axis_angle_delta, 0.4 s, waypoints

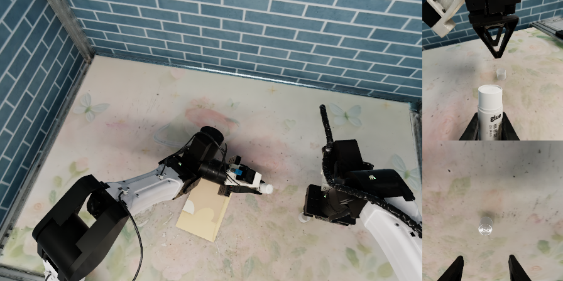R 325 -221 98, 4 0 -100, -6 -100 0, 48. L 355 -75 89, -8 -95 -30, -98 13 -16, 24. Camera 159 6 763, 41 8 -91, 19 -98 0

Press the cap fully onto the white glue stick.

right position: -0.6 0.2 -2.1; rotation: 0.02 0.90 -0.43 3.0; gripper: 5.0
left position: 0.2 -1.2 0.5; rotation: -0.88 0.46 -0.10 1.3; gripper: 1.2
